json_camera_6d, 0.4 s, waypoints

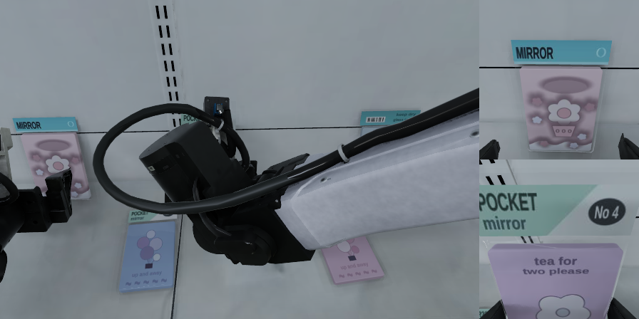R -47 16 519, -15 -26 95, 99 1 16, 75. L -307 28 519, -5 -47 88, 100 -3 4, 91. Camera 470, 0 -74 -67
{"right": {"position": [-0.047, 0.016, 0.519], "rotation": [0.053, -0.964, -0.259, 0.987, 0.011, 0.163], "gripper": 0.075}, "left": {"position": [-0.307, 0.028, 0.519], "rotation": [-0.008, -0.883, -0.469, 0.999, -0.029, 0.037], "gripper": 0.091}}

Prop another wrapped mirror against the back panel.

{"right": {"position": [-0.031, 0.011, 0.576], "rotation": [-0.005, -0.900, -0.436, 0.999, -0.025, 0.038], "gripper": 0.061}, "left": {"position": [-0.305, 0.040, 0.513], "rotation": [-0.007, -0.895, -0.447, 0.999, -0.024, 0.032], "gripper": 0.092}}
